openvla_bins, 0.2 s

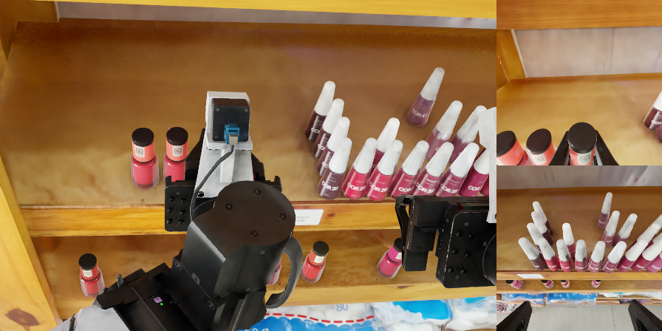R 190 37 516, -16 -31 94, 99 -1 16, 94. L -32 -25 560, -10 -73 68, 99 1 15, 21. Camera 704, 11 -63 -77

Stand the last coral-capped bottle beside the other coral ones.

128 128 128 128 128 128 255 125 129 133 128 128 128 40
